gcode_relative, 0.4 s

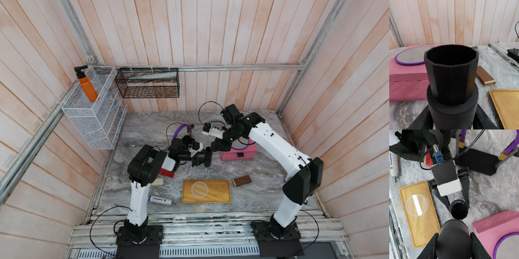R 324 -46 231, 14 47 -87, 94 -33 -2, 38. L 341 -21 104, 0 -100 -9, -100 0 0, 43. Camera -115 59 895, 63 -1 -78, -3 -100 -1

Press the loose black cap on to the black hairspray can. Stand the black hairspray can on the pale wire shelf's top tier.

T1 G91 G1 X4.4 Y7.7 Z-16.7 A0.1 B0.0 C0.0 S0.0
T2 G91 G1 X-0.5 Y-0.1 Z0.0 A0.0 B0.0 C0.0 S0.0
